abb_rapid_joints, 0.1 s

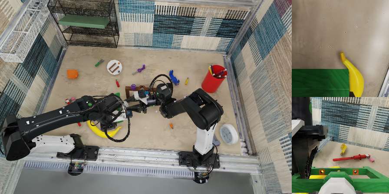R joints 40 107 40 66 -63 -7, 210 69 167, -23 97 -1, 97 23 9, 36. L joints -55 62 48 -59 -1 23, 129 127 124, 16 -23 -96, -97 -23 -11, 14. Camera -184 -28 946, 49 1 -87, 6 -100 2
T_ROB_R: MoveAbsJ [40.1,107.5,40.3,66.3,-62.8,-7.2], vmax, fine, tool0;
T_ROB_R: g_MoveTo 35.9;
T_ROB_L: MoveAbsJ [-55.3,62.4,47.9,-58.9,-0.6,22.9], vmax, fine, tool0;
T_ROB_L: g_MoveTo 13.9;

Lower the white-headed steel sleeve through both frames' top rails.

T_ROB_R: MoveAbsJ [39.6,106.1,40.4,63.7,-63.3,-9.0], vmax, fine, tool0;
T_ROB_R: g_MoveTo 0.0;
T_ROB_L: MoveAbsJ [-55.3,62.2,47.9,-57.6,-0.1,22.7], vmax, fine, tool0;
T_ROB_L: g_MoveTo 0.0;
